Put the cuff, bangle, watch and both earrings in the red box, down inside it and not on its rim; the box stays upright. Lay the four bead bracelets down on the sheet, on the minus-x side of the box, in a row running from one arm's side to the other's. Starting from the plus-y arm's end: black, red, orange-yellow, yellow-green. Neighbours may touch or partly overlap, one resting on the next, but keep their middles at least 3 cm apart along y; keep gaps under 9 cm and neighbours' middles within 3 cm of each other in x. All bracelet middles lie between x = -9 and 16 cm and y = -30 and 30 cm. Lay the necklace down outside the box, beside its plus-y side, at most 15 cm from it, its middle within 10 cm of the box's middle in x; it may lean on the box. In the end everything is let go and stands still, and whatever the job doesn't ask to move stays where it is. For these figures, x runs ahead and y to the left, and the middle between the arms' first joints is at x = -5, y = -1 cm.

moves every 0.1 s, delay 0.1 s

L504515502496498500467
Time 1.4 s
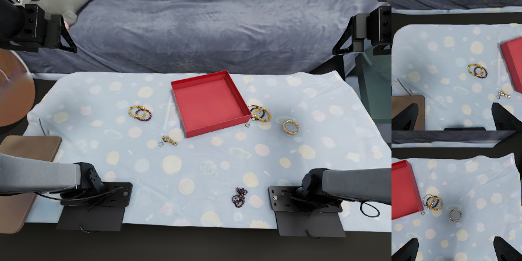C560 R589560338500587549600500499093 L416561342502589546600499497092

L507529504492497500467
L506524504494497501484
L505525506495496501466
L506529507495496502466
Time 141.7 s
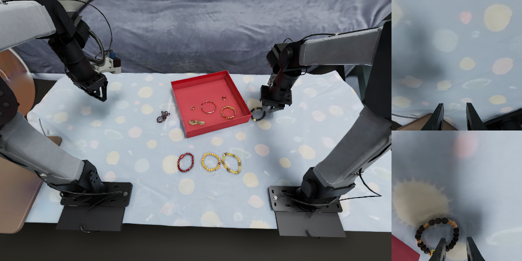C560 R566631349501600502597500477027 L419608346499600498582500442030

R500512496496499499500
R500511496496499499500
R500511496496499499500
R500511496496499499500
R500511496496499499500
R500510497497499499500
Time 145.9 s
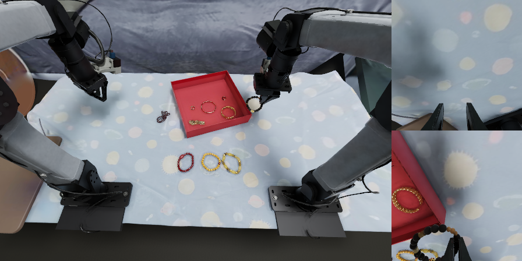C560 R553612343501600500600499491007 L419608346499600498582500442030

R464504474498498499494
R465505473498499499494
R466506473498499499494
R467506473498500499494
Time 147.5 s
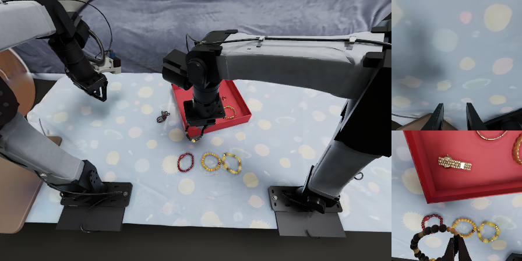C560 R502610316499600502599501517007 L419608346499600498582500442030

R463514479498498497494
R463515479498498497494
R464521479498498497494
R465526479498498496494
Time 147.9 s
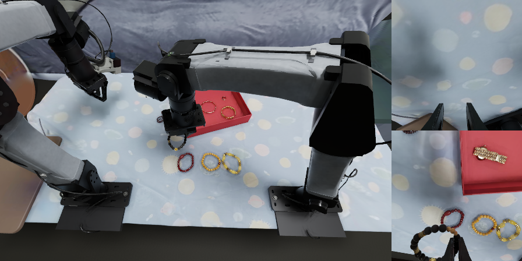C560 R488611310499600502597501523007 L419608346499600498582500442030

R468529480498498496494
R477537484498497496494
R486541489499497496494
R492541493499497497494
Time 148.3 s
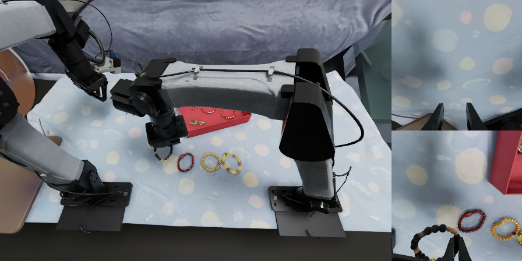C560 R478617305499600501596500528007 L419608346499600498582500442030

R499541494498496495494
R506541493498495493494
R508541493498495493494
R509538493498495493494
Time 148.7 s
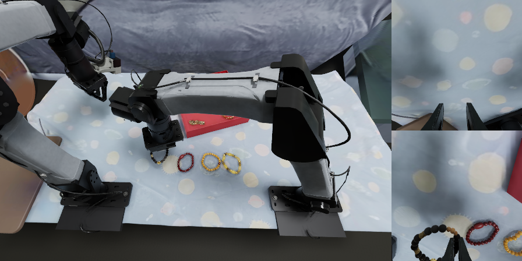C560 R475622305496600502595503531007 L419608346499600498582500442030

R509533493498496493494
R509532493498497493494
R509532493498497493494
R509533493498497493494
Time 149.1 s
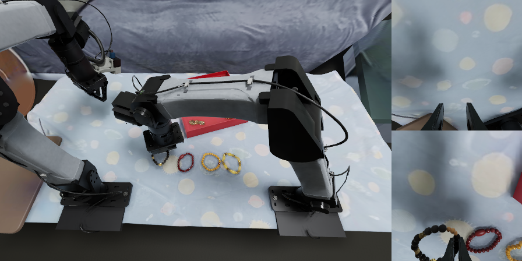C560 R475625305497600502594502534007 L419608346499600498582500442030

R510534493498497493494
R510532493498498493494
R510529493498498493494
R509527493498499494494
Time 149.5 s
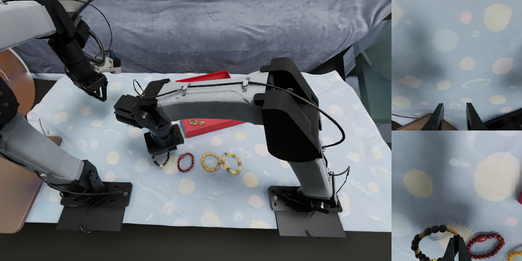C560 R475628305497600502594502535007 L419608346499600498582500442030

R509526493498499494494
R510525493498499493494
R510524493498499493494
R510524493498499494494
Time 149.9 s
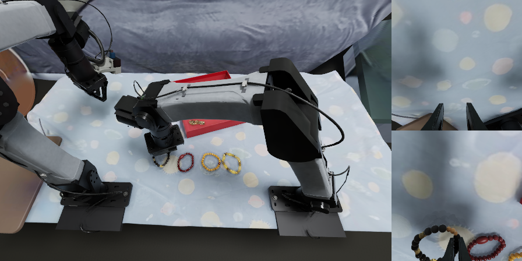C560 R475629305497600502593502535007 L419608346499600498582500442030

R509521494498499494494
R505512496499499496494
R501504499
hold
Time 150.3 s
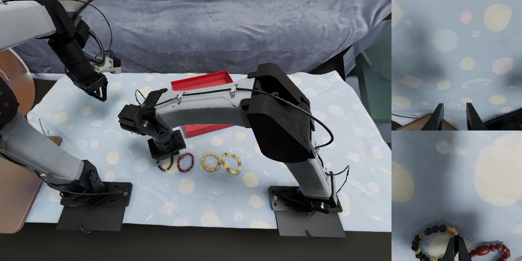C560 R477634303502600500593498536007 L419608346499600498582500442030

hold
R500500499500500500519
R500500500500500500519
R500500500500500500514
hold
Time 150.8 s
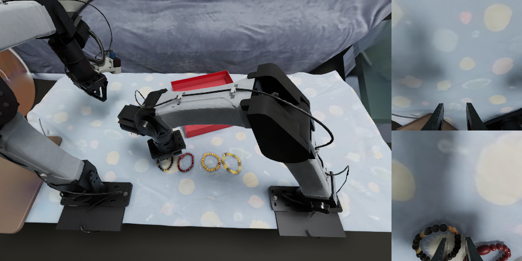C560 R477634303502600500593498537024 L419608346499600498582500442030

hold
hold
R497494502
R494487503
R494474503
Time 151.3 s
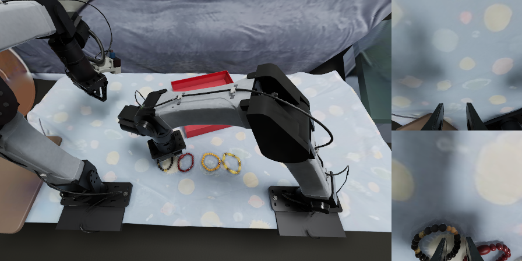C560 R478634303504600500593497537025 L419608346499600498582500442030

R493462503501500503500
R504452499501500505500
R513444497502500506500
R522439494502501507500
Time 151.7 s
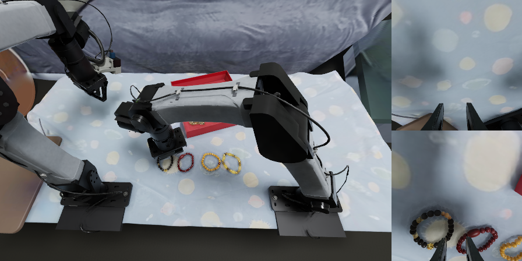C560 R480629302509600498593493537025 L419608346499600498582500442030

R528439492502501508500
R528450492502501507500
R527460492501501505500
R517473495501501504500
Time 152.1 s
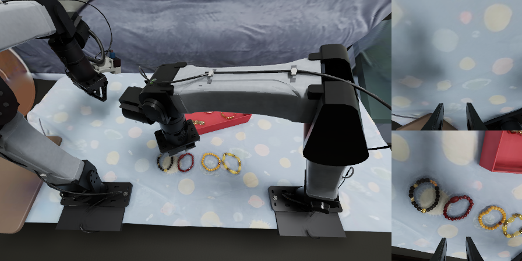C560 R489614299505600499593496537025 L419608346499600498582500442030

R509481498501501503500
R504486500501501503500
R503487500501501503500
R502487500501501503500
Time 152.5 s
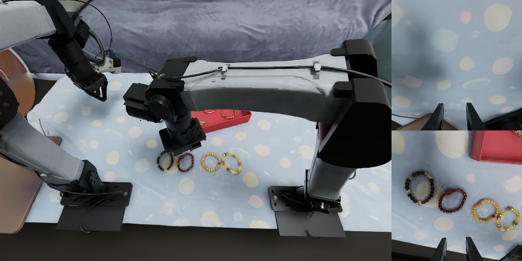C560 R491611298505600499593496537025 L419608346499600498582500442030

R502487500501501503500
R502488500501501503500
R501490500501501503500
R501495500
hold
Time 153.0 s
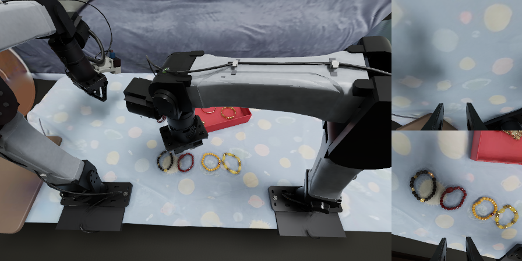C560 R492608298502600500593498537025 L419608346499600498582500442030

R501502500
hold
hold
hold
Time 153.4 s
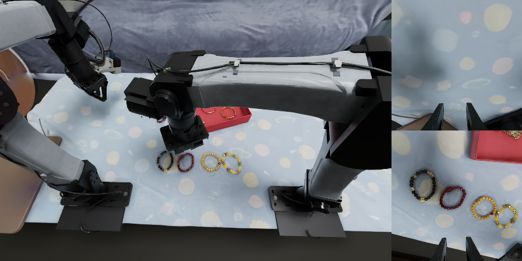C560 R492608298502600500593498537025 L419608346499600498582500442030

hold
hold
hold
hold
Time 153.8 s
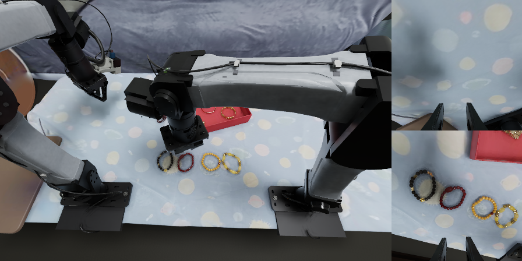C560 R492608298502600500593498536025 L419608346499600498582500442030

hold
hold
hold
hold
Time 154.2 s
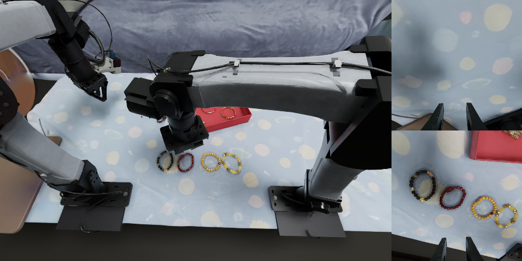C560 R492608298502600500593498536025 L419608346499600498582500442030

hold
hold
hold
hold
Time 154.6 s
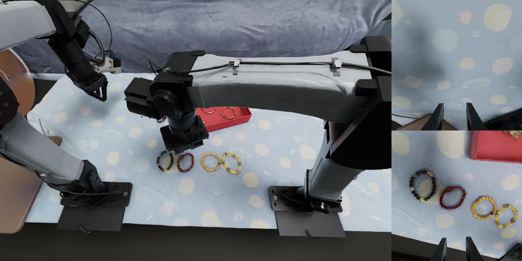C560 R492608298502600500593498536025 L419608346499600498582500442030

done
